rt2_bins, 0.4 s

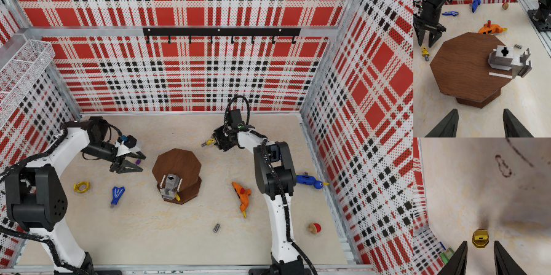R 552 -110 38, 46 49 -74, -61 -44 -66, 32. L 337 159 177, -4 -83 -55, -100 4 0, 49. Camera -124 -61 876, 64 -1 -77, -1 -100 1

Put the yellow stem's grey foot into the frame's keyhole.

0 131 132 122 127 128 128 166 128 128 128 128 128 128 119
